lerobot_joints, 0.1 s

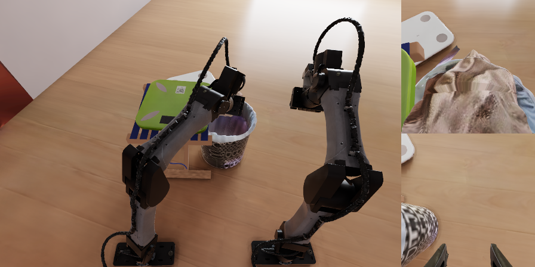R joints -12 97 111 -70 -3 0, 404 -305 309, 55 -6 -83, -18 -98 -5, 47. L joints -39 110 115 -48 -16 -14, 435 -63 296, 72 -23 -66, -31 -95 0, 75. Camera -128 26 830, 62 1 -78, -1 -100 -2
{"right_j1.pos": -11.6, "right_j2.pos": 97.2, "right_j3.pos": 111.2, "right_j4.pos": -70.2, "right_j5.pos": -3.1, "right_j6.pos": 0.2, "right_grip.pos": 51, "left_j1.pos": -39.1, "left_j2.pos": 110.2, "left_j3.pos": 114.8, "left_j4.pos": -47.7, "left_j5.pos": -16.0, "left_j6.pos": -14.1, "left_grip.pos": 81}

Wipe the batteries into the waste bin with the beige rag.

{"right_j1.pos": -11.6, "right_j2.pos": 97.2, "right_j3.pos": 111.2, "right_j4.pos": -70.2, "right_j5.pos": -3.1, "right_j6.pos": 0.2, "right_grip.pos": 51, "left_j1.pos": -44.5, "left_j2.pos": 111.1, "left_j3.pos": 116.7, "left_j4.pos": -51.3, "left_j5.pos": -24.4, "left_j6.pos": -22.7, "left_grip.pos": 77}
